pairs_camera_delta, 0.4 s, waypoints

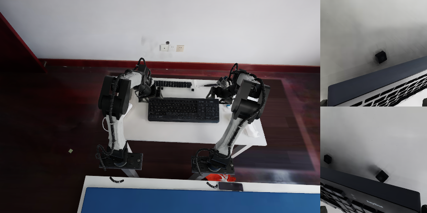R 318 -40 1033, -46 33 83, 88 27 38, 94. L -33 -42 1038, 45 43 78, 89 -21 -40, 94. Camera 952, 1 -50 -87

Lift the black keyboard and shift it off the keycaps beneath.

R: position x=-38 y=+58 z=-53 rotation rx=+0.3 ry=-6.4 rz=+1.9 | L: position x=+33 y=+40 z=-52 rotation rx=+2.0 ry=+6.3 rz=-0.6
